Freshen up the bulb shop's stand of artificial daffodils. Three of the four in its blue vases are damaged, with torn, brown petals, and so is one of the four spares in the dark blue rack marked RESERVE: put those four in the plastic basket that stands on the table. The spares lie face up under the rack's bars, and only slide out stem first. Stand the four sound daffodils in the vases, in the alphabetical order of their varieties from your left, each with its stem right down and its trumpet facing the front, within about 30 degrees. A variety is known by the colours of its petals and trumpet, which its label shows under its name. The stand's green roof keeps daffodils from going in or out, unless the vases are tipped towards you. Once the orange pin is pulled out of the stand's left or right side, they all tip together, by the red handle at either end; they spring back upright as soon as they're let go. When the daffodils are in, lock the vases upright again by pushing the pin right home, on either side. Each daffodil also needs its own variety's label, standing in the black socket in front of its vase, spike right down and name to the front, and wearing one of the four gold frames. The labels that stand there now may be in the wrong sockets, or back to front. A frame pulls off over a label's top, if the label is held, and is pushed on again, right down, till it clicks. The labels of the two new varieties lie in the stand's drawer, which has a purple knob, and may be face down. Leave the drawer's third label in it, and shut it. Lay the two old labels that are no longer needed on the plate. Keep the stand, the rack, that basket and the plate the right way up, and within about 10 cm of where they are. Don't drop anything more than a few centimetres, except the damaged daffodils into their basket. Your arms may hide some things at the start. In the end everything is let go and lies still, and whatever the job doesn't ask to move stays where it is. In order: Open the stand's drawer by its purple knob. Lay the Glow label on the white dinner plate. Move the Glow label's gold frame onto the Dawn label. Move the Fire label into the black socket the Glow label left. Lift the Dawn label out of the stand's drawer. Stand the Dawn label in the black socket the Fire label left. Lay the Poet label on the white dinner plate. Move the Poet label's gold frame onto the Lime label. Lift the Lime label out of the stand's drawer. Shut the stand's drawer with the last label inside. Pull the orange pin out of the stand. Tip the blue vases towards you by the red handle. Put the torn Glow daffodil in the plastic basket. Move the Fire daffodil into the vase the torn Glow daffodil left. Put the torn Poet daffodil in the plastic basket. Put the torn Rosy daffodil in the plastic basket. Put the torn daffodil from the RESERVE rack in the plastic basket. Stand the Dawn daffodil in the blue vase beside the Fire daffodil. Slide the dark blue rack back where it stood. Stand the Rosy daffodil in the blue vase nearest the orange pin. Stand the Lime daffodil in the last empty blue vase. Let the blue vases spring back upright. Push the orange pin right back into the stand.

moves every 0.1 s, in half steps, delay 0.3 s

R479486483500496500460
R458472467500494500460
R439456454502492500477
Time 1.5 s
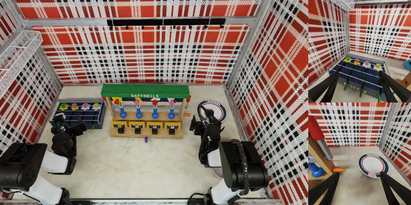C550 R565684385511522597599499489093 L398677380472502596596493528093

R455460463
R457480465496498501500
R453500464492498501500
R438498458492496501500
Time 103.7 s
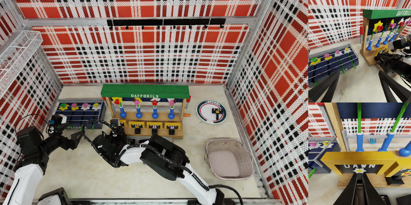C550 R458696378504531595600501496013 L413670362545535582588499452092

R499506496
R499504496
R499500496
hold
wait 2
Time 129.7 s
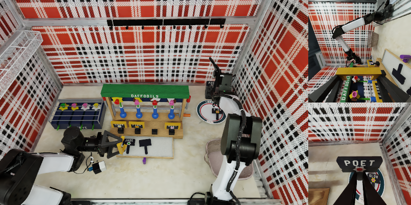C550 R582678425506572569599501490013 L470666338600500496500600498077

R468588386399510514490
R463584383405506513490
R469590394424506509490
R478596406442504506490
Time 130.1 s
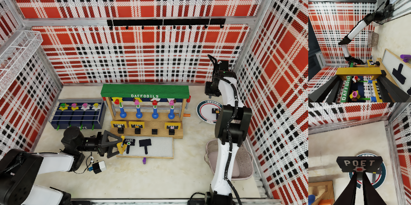C550 R582687423504593535598503482013 L470666338600500496500600499077

R487570423458504503490
R493528459480502499490
R495494485493502497490
R496494489495502497490
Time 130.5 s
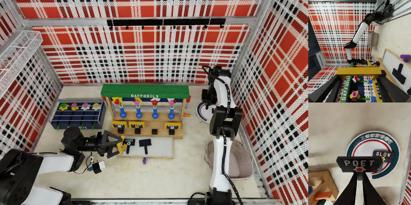C550 R578702411499600504598502480013 L470666338600500496500600499077

R496492489495502497490
R496492489
R496492490
R497492492
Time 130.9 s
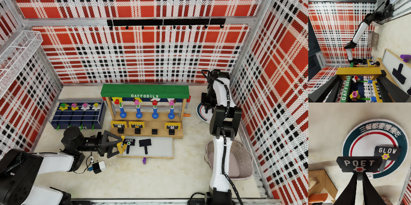C550 R578702411499600504598501480013 L470666338600500496500600499077

R499492492
R501492496
R502492500
R500492500
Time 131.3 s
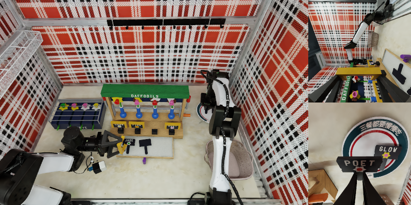C550 R578702410500600502598500480013 L470666338600500496500600499077

R500492502
R500492502
R500492502
R500494502
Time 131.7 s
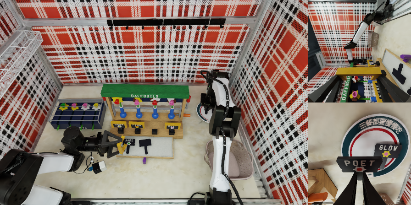C550 R578702410501600501598500480013 L470666338600500496500600499077

hold
hold
R500504502
R500504500
R500504502
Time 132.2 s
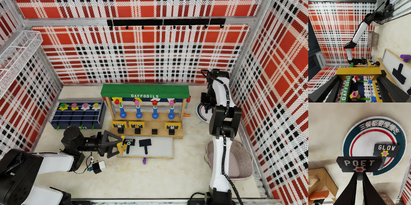C550 R578700410501600503598500480013 L470666338600500496500600499077

R500504500
R500504500
R500504502
R500504500
R506514499
R510526498496502501490
R511534494494502501490
R510536496
R509544494494502501490
R509544494492502501490
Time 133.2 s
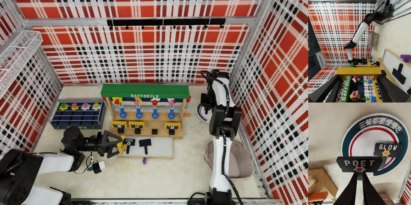C550 R578701409501600502598500480013 L470666338600500496500600499077

R510534498
R511538496494502503490
R511544496494502503490
R513548492490502502490
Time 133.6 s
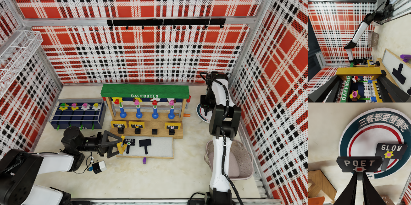C550 R578704409500600501598500480013 L470666338600500496500600499077

R510548490490502502490
R507544493490502502490
R507544493492502503490
R507544493490502504490
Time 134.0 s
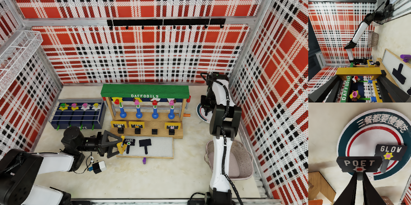C550 R579706409500600501598500479013 L470666338600500496500600499077

R507542493492502503490
R507538493492502501490
R507538493492502501490
R505536491492502501490
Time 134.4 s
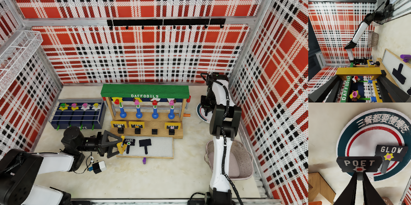C550 R579706409500600501598500479013 L470666338600500496500600499077

R503528491492500501490
R501512494
hold
hold
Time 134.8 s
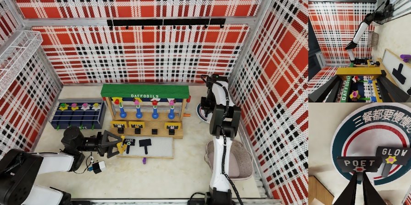C550 R580711409500600498598499478013 L470666338600500496500600499077

hold
hold
R498498498500500500518
R498498498500500500518
R498498498500500500515
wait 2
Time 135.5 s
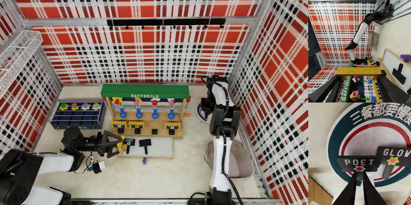C550 R580711409500600498598499478029 L470666338600500496500600499077

hold
R500474498 L463502535500482500490
R500448500 L429500571500464500490
R492416499506498501500 L398500591500450500490
R481400497510494500500 L389500586502450500490
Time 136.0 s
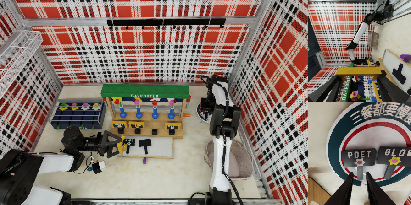C550 R580711408500600497598499478029 L469666340600500498500600499077

R465388474514490500500 L383500575500450500490
R454352469528486499500 L380502568500450500490
R442328459542482497500 L422502540500468500490
R439322464556480496500 L466502516500486500490
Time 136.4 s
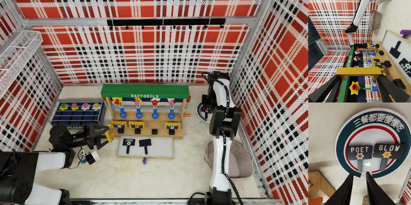C550 R578702405500600496598499479029 L447665357594499533501600500077

R442354447559478498500
R444388437557478498500 L504502497
R448422424557478498500 L504502497
R450436421559478500500 L504502497
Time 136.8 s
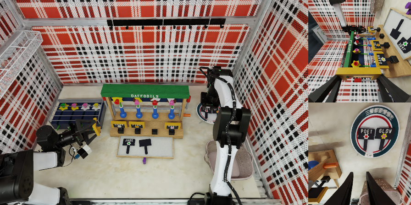C550 R570680394500599511599501486029 L439665361590500543501600500077

R453458419561478500500 L504502497
R456470420563478499500 L504502497
R461496426561478500500 L504502497
R463512429561478500500 L504504497
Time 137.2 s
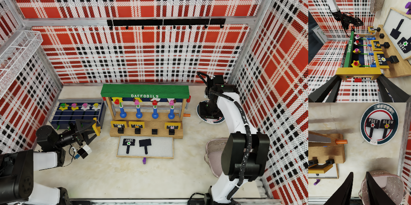C550 R562675370498595532600503497029 L439665361590499543501600500077

R455522453553480503500 L502504498
R445520475547482504500
R413500525530488507500
R388486558514496508500 L500504500
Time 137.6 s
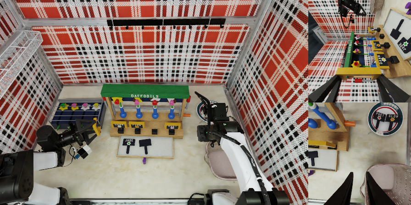C550 R558682352495588547600502506029 L439665361590499543501600501077

R371476575505504507500 L500504500
R369478574503512506500
R368478556509516505500
R368478545513518506500
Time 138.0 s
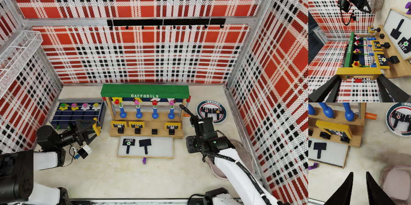C550 R540688353488589545598503518029 L439665361590499543500600501077

R367490529513518504500
R368496521513518504500
R367500507515516505500
R366502499517516505500
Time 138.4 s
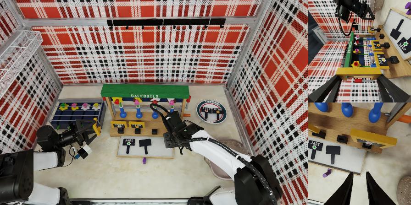C550 R518690356491591541598501519029 L439665361590499543501600500077

R392514498517514507500
R416524505517514507500
R454534514516514509500
R469540522516512509500
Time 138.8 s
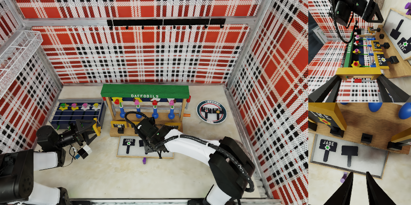C550 R497696351494591541598498519029 L439665361590499543501600500077

R479522522516510511500
R483508519514506510500
R481490520514504510500
R481484518514504508500
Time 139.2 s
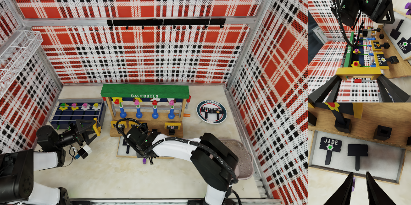C550 R494705351497591542599497514029 L439665361590499543501600500077

R486486515513504506500
R486486513511502506500
R490488512509502505500
R493492509507502503500
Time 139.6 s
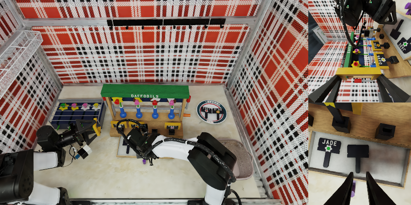C550 R493705352496590544599498513029 L439665361590499543501600500077

R497496505
hold
hold
hold
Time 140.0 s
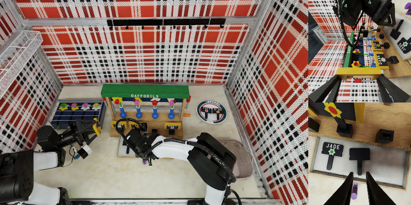C550 R492704353494588548599500512029 L439665361590499543501600500077

hold
R502510502
R505520505
R505528505
R507536505498502498500
R503534506
